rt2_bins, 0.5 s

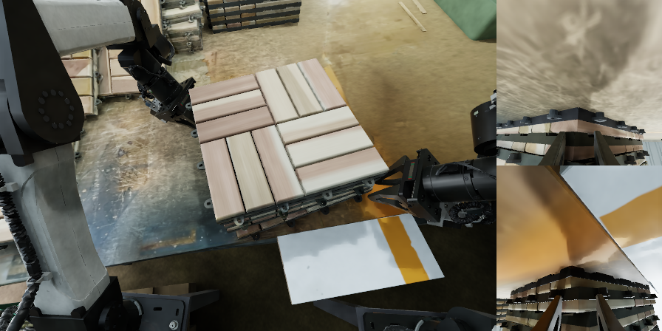R 238 -199 45, 21 52 -82, -91 41 3, 34. L 399 169 36, -19 -53 -83, 95 -30 -2, 28. Camera 72 15 453, 46 8 -89, 5 -100 -6

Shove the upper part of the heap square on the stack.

0 128 130 128 127 128 129 166 127 127 128 130 127 128 181
